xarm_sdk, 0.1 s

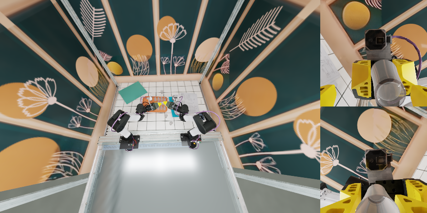R 269 -52 245, 38 90 23, 51 0 -86, 31. L 268 -11 230, 28 -95 17, -54 -1 84, 69. Camera -167 -11 946, 49 0 -87, -3 -100 -2
right.set_servo_cartesian([269.4, -52.5, 245.4, -75.2, -26.9, -30.0])
right.set_gripper_position(285)
left.set_servo_cartesian([268.0, -11.3, 229.8, 78.9, -30.9, 22.0])
left.set_gripper_position(632)

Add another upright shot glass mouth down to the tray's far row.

right.set_servo_cartesian([269.5, -52.4, 242.5, -75.9, -26.8, -29.5])
right.set_gripper_position(163)
left.set_servo_cartesian([265.5, -9.0, 240.1, 76.8, -32.5, 23.2])
left.set_gripper_position(639)
